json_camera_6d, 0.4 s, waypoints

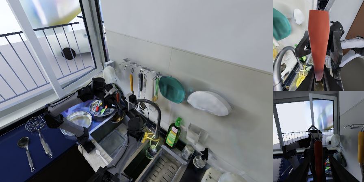R -96 50 696, -69 -65 32, 68 -41 61, 50. L -103 91 730, 82 47 -32, -54 49 -68, 18. Camera 984, -1 -77 -63
{"right": {"position": [-0.096, 0.050, 0.696], "rotation": [0.264, -0.640, -0.722, 0.677, -0.411, 0.611], "gripper": 0.050}, "left": {"position": [-0.103, 0.091, 0.730], "rotation": [0.163, -0.739, -0.654, -0.544, 0.486, -0.684], "gripper": 0.018}}

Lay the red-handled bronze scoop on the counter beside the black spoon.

{"right": {"position": [-0.096, 0.050, 0.697], "rotation": [0.262, -0.639, -0.724, 0.677, -0.412, 0.609], "gripper": 0.050}, "left": {"position": [-0.160, 0.022, 0.788], "rotation": [0.204, -0.785, -0.584, -0.154, 0.564, -0.811], "gripper": 0.000}}
